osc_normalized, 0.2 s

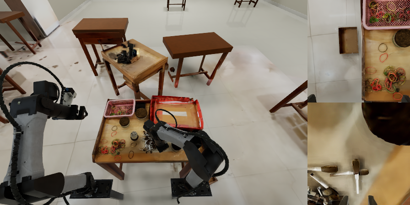R 209 -118 40, 5 -12 -99, -89 -46 2, 22. L 282 317 304, 47 -1 -88, 0 -100 1, 93. Camera -81 -69 816, 65 -1 -76, -1 -100 0

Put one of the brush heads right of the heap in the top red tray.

[0.010, -0.011, -0.013, 0.005, -0.008, -0.010, 0.55, 0.000, 0.000, 0.000, 0.000, 0.000, 0.000, -1.00]
